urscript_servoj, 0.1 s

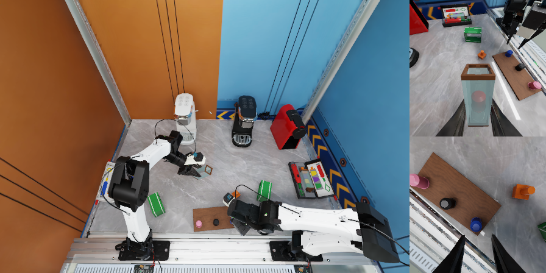R joints 72 71 41 -40 10 27, 107 -74 65, 27 24 -93, 69 -72 1, 45. L joints -15 107 77 -58 52 89, 299 88 120, -20 -77 -61, -97 25 -1, 37. Camera -123 59 877, 64 1 -76, 1 -100 0
servoj([1.2561, 1.2450, 0.7108, -0.6998, 0.1684, 0.4723]) # right
rq_move(135) # right
servoj([-0.2657, 1.8624, 1.3484, -1.0166, 0.9131, 1.5502]) # left
rq_move(157) # left

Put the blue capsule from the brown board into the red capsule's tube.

servoj([1.2680, 1.2165, 0.6817, -0.6343, 0.1884, 0.4597]) # right
rq_move(255) # left
